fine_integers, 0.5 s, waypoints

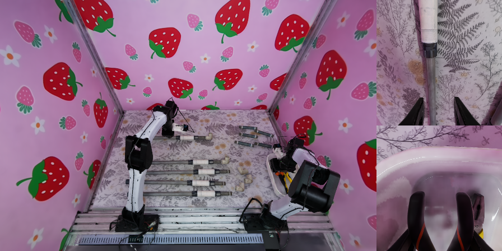R 255 -442 38, 17 -5 -98, -1 -100 5, 58. L 460 172 105, 18 2 -98, -98 1 -18, 38. Camera -133 45 894, 64 1 -77, -1 -100 -2
25474,-44226,3822,30782,-87,2713,5761,45992,17238,10491,-21070,21237,-1702,3801

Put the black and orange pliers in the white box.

25332,-44217,2641,30763,-87,2690,1678,48413,16853,7229,-21415,21601,-1222,3743
